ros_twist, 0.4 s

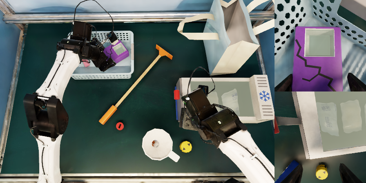R 266 -202 130, 25 -6 -97, -16 -99 2, 64. L 563 140 47, 29 -45 -84, -82 -57 3, 92. Camera 150 -1 853, 29 1 -96, 0 -100 -1

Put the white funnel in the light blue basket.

right_twist: {linear: {x: 0.000, y: 0.000, z: 0.000}, angular: {x: 0.00, y: 0.00, z: 0.00}}
right_gripper: {position: 0.064}
left_twist: {linear: {x: -0.050, y: -0.039, z: 0.132}, angular: {x: 0.16, y: -0.27, z: 0.04}}
left_gripper: {position: 0.052}
